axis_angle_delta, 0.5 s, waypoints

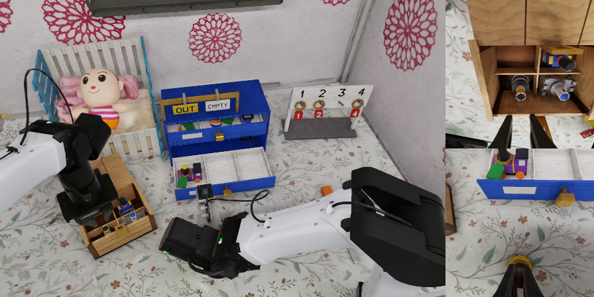R 243 -28 52, 69 3 -72, 2 -100 -2, 12. L 285 191 102, 0 0 -100, 36 -93 0, 21. Camera -119 2 745, 65 -12 -76, -18 -98 0

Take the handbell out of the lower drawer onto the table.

right position: -0.1 -0.6 -0.1; rotation: -0.33 -0.82 -0.48 2.4; gripper: 0.0
left rotation: -0.40 -0.91 0.08 0.1; gripper: 2.1
